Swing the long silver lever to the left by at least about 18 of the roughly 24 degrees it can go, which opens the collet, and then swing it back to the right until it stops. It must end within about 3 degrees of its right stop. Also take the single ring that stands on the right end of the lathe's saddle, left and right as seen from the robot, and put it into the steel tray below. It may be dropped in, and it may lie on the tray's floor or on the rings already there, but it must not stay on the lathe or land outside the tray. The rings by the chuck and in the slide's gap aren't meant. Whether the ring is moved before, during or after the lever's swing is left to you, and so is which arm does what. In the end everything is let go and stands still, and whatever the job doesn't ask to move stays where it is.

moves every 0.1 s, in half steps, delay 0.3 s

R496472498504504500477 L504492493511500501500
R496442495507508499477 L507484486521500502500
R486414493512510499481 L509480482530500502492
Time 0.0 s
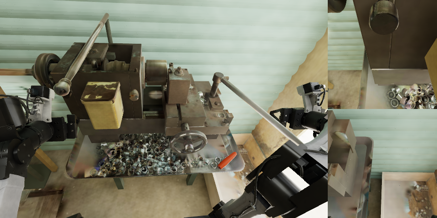C545 R616602354491554584599500511092 L425600334493552585600500508092

R476390490514512498492 L512458481543500504492
R464394486513512500500 L511448488546500503495
R442402481512512502495 L513446493548502503494
R425410479510510503495 L513444493548502503494
R418422480508508502500 L513448493546502503500
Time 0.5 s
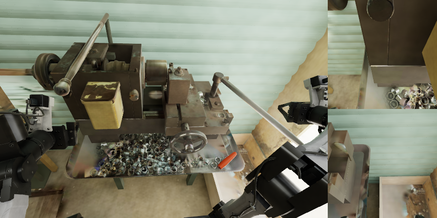C545 R617593354495551586600499506063 L426601330492545589600500509085

R410438482506508501500 L515442492546504503495
R406454481504508502500 L521436490549504505495
R408470482503508504500 L523436491547506504500
R413482482501508503500 L526434489547506504494
R416490483501508503500 L524432488549504505494
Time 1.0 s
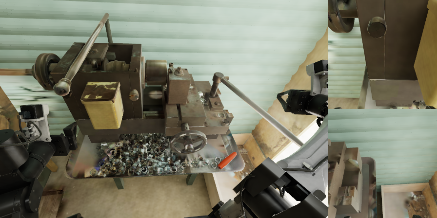C545 R607580352499545589600499502058 L428597327491525596600500510077

R424492485500508500500 L523434487547502504500
R426494486502508496500 L522430484549500505495
R426496486505510496500 L520426483550498503495
R432500487505510496500 L516428481548496503500
R441510487505510496500 L515424481549494501495
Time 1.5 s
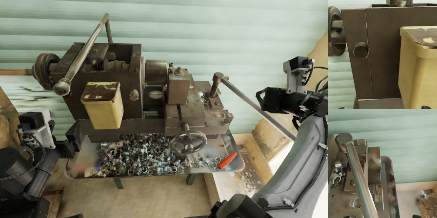C545 R585578349497546589600502502058 L435591325497501600600501503069

R451520490505512494500 L515422481551492502495
R458530494505512496500 L513424480549492501500
R472540497507510495500 L509424478551490502495
R488544501510510494500 L507420474552488500495
R496544503510508494500 L508422472551490502500
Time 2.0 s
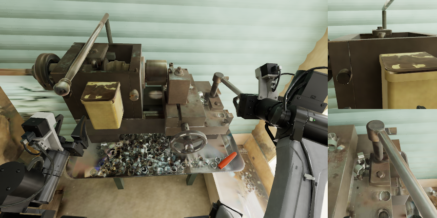C545 R569583347494548587600502505058 L442584324504482598600502497061

R499542506510504494500 L509424473549492501495
R501534507513502493500 L508430477546490499495
R503530508514502494500 L510440480539492498500
R501518507514500494500 L510448480534494500500
R502506510515500492500 L499454479530492498500
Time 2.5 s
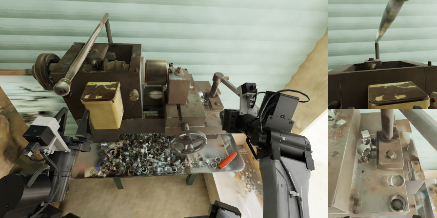C545 R562601346494553584600503505058 L449574321506457590600505495053

R502498510515500492500 L497460480528494499500
R501496507514498494500 L501470485523496499500
R499492506514498494500 L504476488518498500500
R500490504514498494500 L505482491513498500500
R502490505513498493500 L505484491513500500500
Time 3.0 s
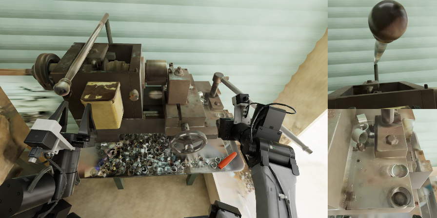C545 R562610346494554584600503505058 L452567320506443582600506497052

R500492504513498493500 L506486492512500499500
R500492504513498493500 L507490495511500501500
R500488504513498493500 L507494495508500502500
R500480504513498493500 L505496496506498501500
R500474504514498494500 L505498496
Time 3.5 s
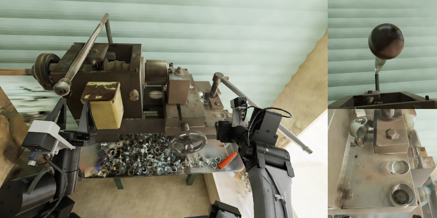C545 R562614347494554584600503505058 L453564319505437577600506498052

R500474504513498493500
R500476504513498493500 L502504501
R500476504513498493500 L501504503
R500476504513498493500 L501506503
R501478503513498493500 L503506504
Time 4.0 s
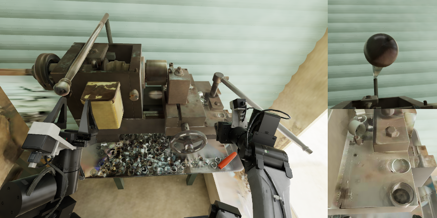C545 R562615347494554584600503505058 L453563318506434575600506498052

R501478503512498495500 L501506503
R499478502512498495500 L501506503
R498478504512498495500 L501506503
R496478503512498495500 L501506503
R499478502512498495500 L501506503
R501478503512498495500 L501506503
R499478502512498495500 L501506503
R498478504510498494500 L501506503
R498478504510498494500
R499478502512498495500
R501478503512498495500
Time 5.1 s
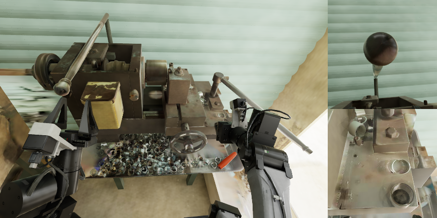C545 R562615347494553584600503505058 L453563318506434575600507498052

R499478502512498495500
R498478504512498495500
R498478504510498494500
R499478502510498494500
R499478502512498495500
R499478502512498495500
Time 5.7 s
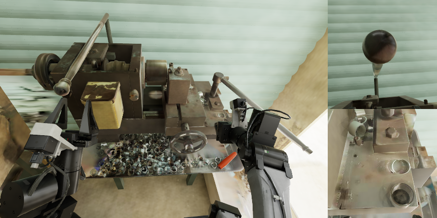C545 R562615347494553584600503505058 L453564318506434575600507498052

R522492518513506484500 L500484509501500503494
R544506537514514473500 L500468518504496505494
R542504536514514473500 L499466515504498505500
R534502543514510478500 L498442508512498504500
R522502550515506485500 L495422497518500505500
R514510543514504487500 L494410499521500507500
R510516532513502489500 L495412504520500508500
R509516518509502491490 L499422502519502507495
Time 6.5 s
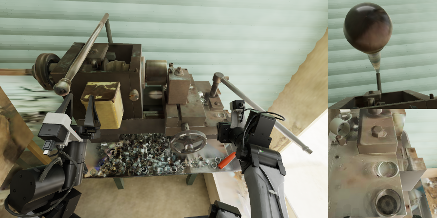C545 R567619351502552585600496501058 L454564324505437578599511503047

R509526509504502493490 L504428497517504507495
R506524501498504495469 L501438489516504504500
R506526497496504495474 L499444484517504502500
R507526495494504495486 L498452483515504501480
R507524495493504496493 L498456483513504500480
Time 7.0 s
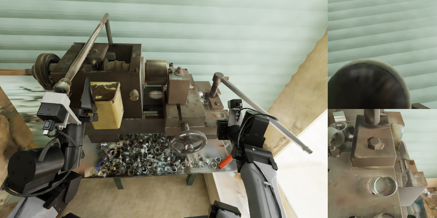C545 R567620356503545589600493501042 L453555329505434575599516507042

R508526493491504495493 L497458480512504499489
R506526492491504495494 L498460478512504499500
R506502492491504495504 L480460478511508492500
R506478492491504495490 L465460477511514488500
R506466485490504497490 L440460478510522476500
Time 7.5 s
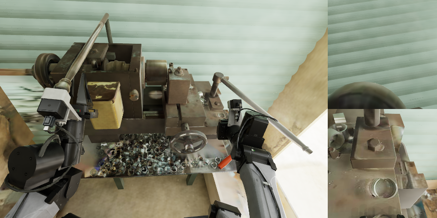C545 R567620357503544590600492501029 L453553330506433574598517507023

R505454478495504497504 L428464478508532468500
R503460481 L445466480507532470500
R503458472502504496500 L447468481504538466500
R501454464504502500500 L447468484504544466500
R501450469507502499500 L456466481503538472500
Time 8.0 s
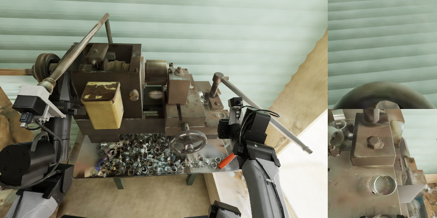C545 R567619356503549587600494501029 L442553331501432573600507506023

R501454467509504500500 L464462483506540471500
R496464469505502503500 L472460488507540474500
R494468468504500505500 L469462491505536478500
R493468474507500504500 L478466491503532481500
R494468477509500505500 L487466491503528486500
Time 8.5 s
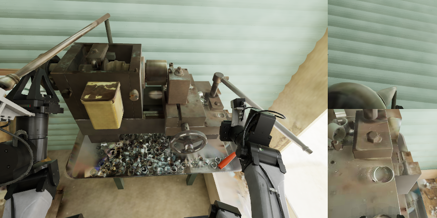C545 R567617351504551586600494499029 L429552330497433574599486492023

R493468478509500505500 L493466487504526488500
R495472479509500505500 L495464488505522491500
R493474483507498504500 L495466488505518494500
R493476483507498504500 L495464488505514494500
R492478485507498504500 L496466487505512496500
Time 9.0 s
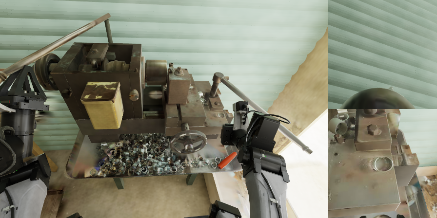C545 R567616346504552586600497498029 L421552332498435576594474480023

R493478483507500504500 L493466487505512496500
R492478485507500504500 L495468488504510497500
R495480488505500503500 L499468488504508500500
R496482491 L505470487506506501500
R497482494 L508468484507506504500
